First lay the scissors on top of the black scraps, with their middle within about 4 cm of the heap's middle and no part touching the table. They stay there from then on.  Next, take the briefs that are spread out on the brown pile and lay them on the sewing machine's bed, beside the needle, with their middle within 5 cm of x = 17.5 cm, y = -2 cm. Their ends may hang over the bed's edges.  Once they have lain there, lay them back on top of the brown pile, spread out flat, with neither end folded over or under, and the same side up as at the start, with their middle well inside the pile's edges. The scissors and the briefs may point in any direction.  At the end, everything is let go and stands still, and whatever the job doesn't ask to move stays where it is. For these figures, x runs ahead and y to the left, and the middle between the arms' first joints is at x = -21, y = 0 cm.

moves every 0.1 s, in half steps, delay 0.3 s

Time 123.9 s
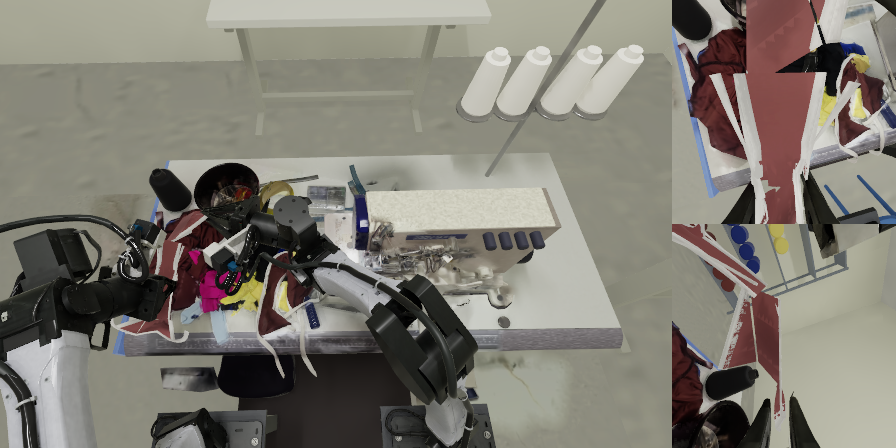C562 R440642330403498524510406532011 L424650299512587548597499476031

R492484505
R494488502
R494494502
R496496502
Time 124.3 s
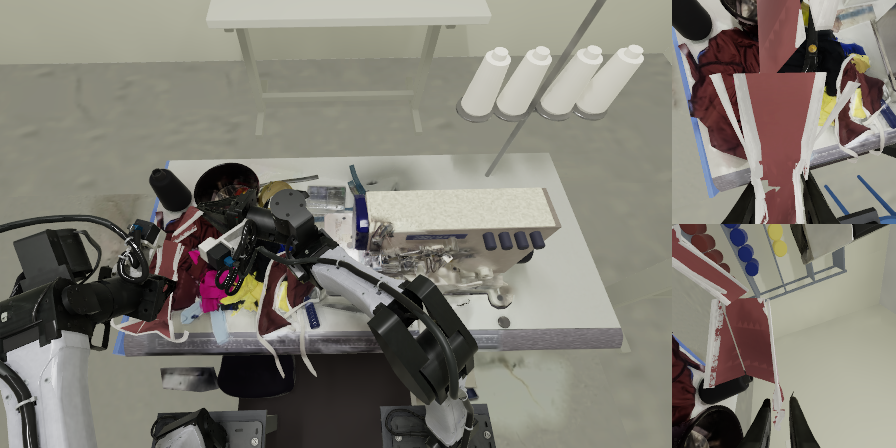C562 R439638331403497522510406531011 L424650299512587548597499476031

R496496502
R496496504
R496496502
R496498502
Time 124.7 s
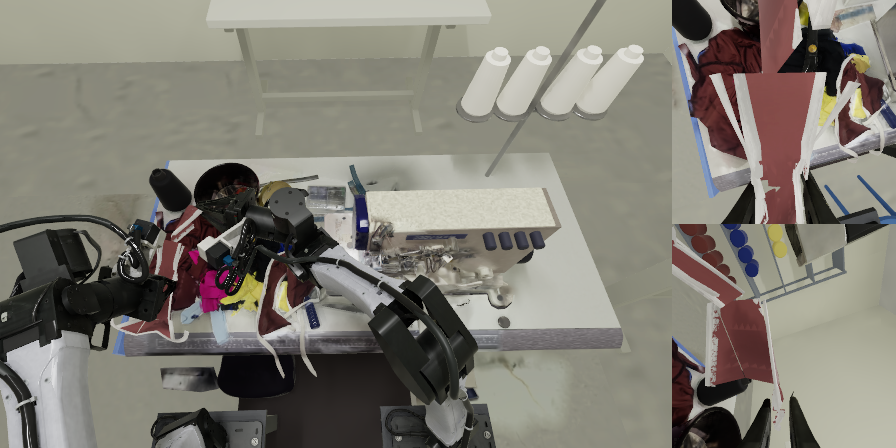C562 R438638331403497522510406531011 L424650299512587548597499476031

R496500504
R498500504
R498500504
R498502506
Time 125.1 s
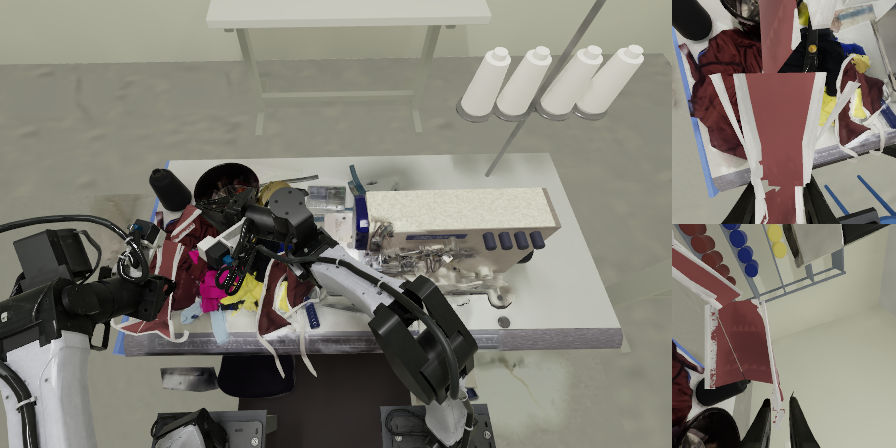C562 R438637331403496522510405531011 L424650299512587548597499476031

R500502506
R500504504
R500506502
R500504502
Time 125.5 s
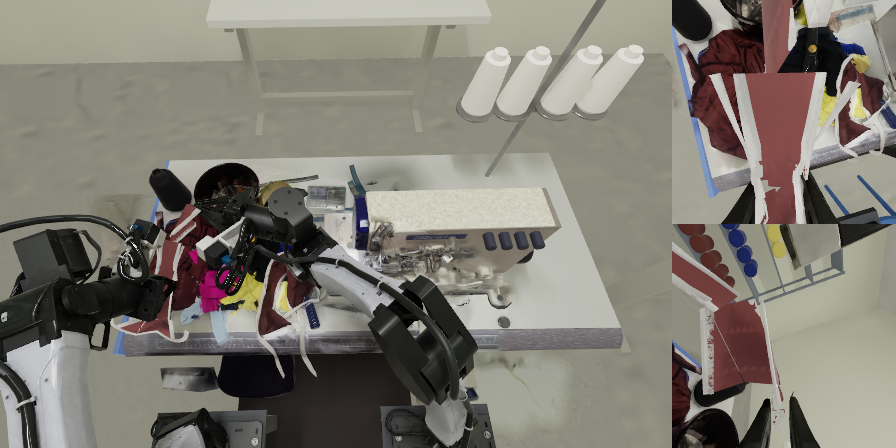C562 R438637331403496523511405530011 L424649299512587548597499476031

R500506502
R500506502
R500506502
R500504502
